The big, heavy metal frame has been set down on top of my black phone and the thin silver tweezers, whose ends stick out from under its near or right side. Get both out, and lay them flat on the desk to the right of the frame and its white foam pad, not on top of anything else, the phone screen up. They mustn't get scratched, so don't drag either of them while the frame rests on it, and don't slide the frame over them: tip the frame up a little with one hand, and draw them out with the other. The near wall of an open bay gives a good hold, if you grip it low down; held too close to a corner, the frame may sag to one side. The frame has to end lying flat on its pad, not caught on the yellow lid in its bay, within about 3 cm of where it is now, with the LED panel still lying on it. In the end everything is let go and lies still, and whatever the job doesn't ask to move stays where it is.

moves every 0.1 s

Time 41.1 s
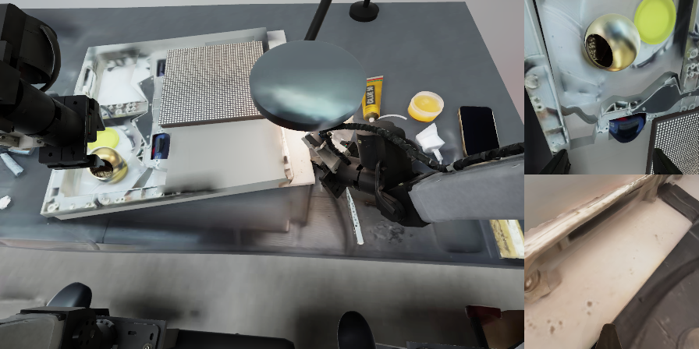C561 R521633333448559562566482573000 L423600323493596529495471596063

R482503482498497503500 L495530444469502503500
R480503479497496503500 L496516453476501502500
R477503476496495503500 L498508461481500501500
R475504473495494504500 L498506465484500501500
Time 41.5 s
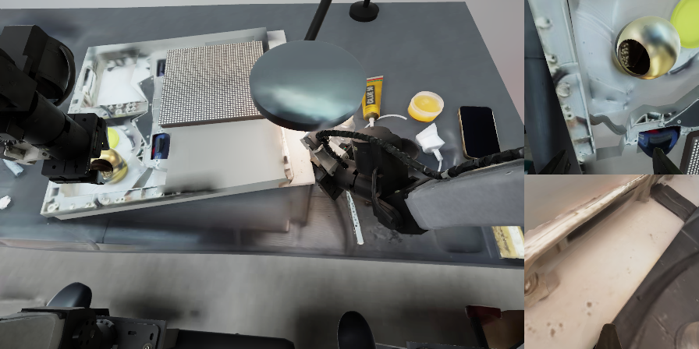C561 R521632333452557566569479569000 L422605318492598518498482598063

R472504469495493504500 L498505470486499501500
R470505467494492505500 L499504474488499501500
R468506465493491505500 L499503479490499500500
R466507463492489506500 L500502483493499500500
